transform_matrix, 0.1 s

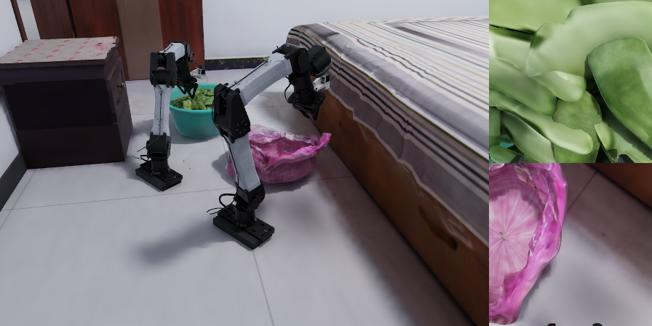R 272 -272 324, 48 1 -88, 0 -100 -1, 23. L 380 499 185, 23 12 -96, -1 -99 -13, 57. Camera -697 -878 797, 63 59 -50, 68 -73 0
right matrix: 0.878 0.003 0.479 0.272 -0.004 -1.000 0.012 -0.272 0.479 -0.012 -0.878 0.324; gripper: 0.023
left matrix: 0.973 -0.009 0.232 0.380 -0.039 -0.991 0.125 0.499 0.229 -0.130 -0.965 0.185; gripper: 0.057

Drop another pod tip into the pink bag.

right matrix: 0.878 0.003 0.479 0.271 -0.003 -1.000 0.013 -0.272 0.479 -0.012 -0.878 0.324; gripper: 0.024
left matrix: 0.973 -0.013 0.232 0.375 -0.044 -0.991 0.126 0.495 0.229 -0.133 -0.964 0.192; gripper: 0.058
